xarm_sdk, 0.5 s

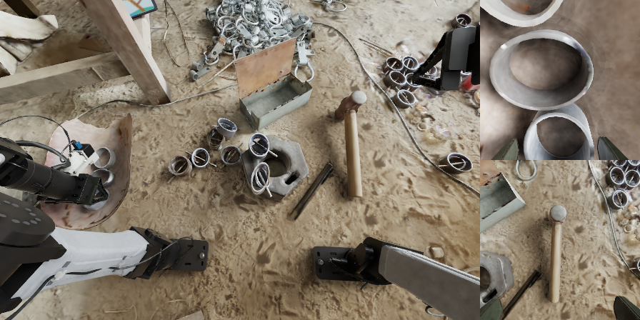R 280 -272 307, 49 1 -87, 2 -100 1, 92. L 131 448 43, -1 -1 -100, 0 -100 1, 67. Camera 38 26 542, 38 6 -92, 5 -100 -4
right.set_servo_cartesian([280.0, -271.6, 307.0, 179.7, -29.0, 1.5])
right.set_gripper_position(849)
left.set_servo_cartesian([131.0, 448.3, 42.9, 179.5, 0.8, 0.0])
left.set_gripper_position(617)

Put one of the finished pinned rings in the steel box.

right.set_servo_cartesian([280.0, -271.4, 307.2, 179.7, -29.1, 1.5])
right.set_gripper_position(850)
left.set_servo_cartesian([130.9, 445.4, 66.7, 179.2, 1.0, -0.1])
left.set_gripper_position(625)
